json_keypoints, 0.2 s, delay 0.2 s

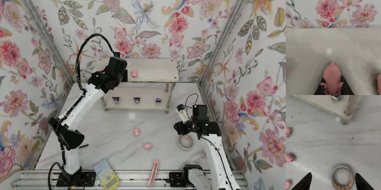R 244 -270 173, 50 24 -83, 42 -91 0, 71. L 472 73 362, 87 -1 -49, -2 -100 -1, 25. Camera -125 -57 876, 64 0 -77, 0 -100 0
{"right": {"points": [183.9, -298.8, 272.9, 225.1, -229.3, 173.3, 263.8, -311.7, 173.3]}, "left": {"points": [367.3, 74.2, 420.0, 471.6, 50.4, 361.2, 472.6, 95.0, 361.8]}}

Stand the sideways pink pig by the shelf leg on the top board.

{"right": {"points": [183.8, -298.9, 272.9, 225.0, -228.9, 173.3, 264.0, -312.0, 173.3]}, "left": {"points": [365.6, 74.4, 423.8, 470.8, 52.7, 366.8, 471.7, 92.1, 367.2]}}
